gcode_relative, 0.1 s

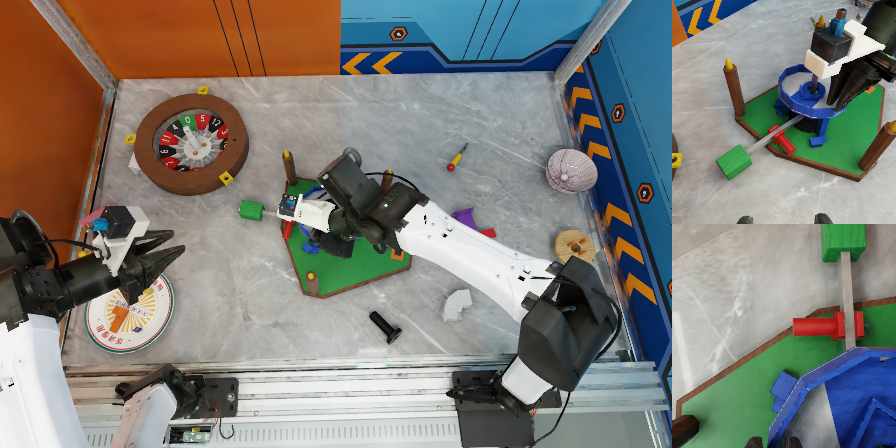R 285 49 124, 11 52 -84, 97 -23 -1, 10. L 226 260 271, 55 -71 -45, -79 -61 1, 27. Camera 33 21 837, 36 -1 -93, -3 -100 0

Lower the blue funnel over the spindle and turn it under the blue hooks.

T1 G91 G1 X-0.3 Y0.7 Z0.0 A0.0 B0.0 C0.0 S9.4
T2 G91 G1 X0.0 Y0.0 Z0.0 A0.0 B0.0 C0.0 S26.3
